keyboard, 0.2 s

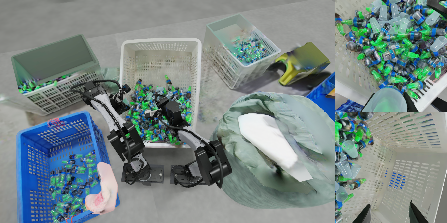R -34 785 535, -45 22 87, -31 -95 8, 44. L -203 776 477, 44 79 41, 70 -2 -71, 30. Camera 1304, 2 87 50, 100 -2 0

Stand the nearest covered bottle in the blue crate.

R> d10 f9 s2 k7 e3 l1 L> a25 f7 s10 q8 j1 x10
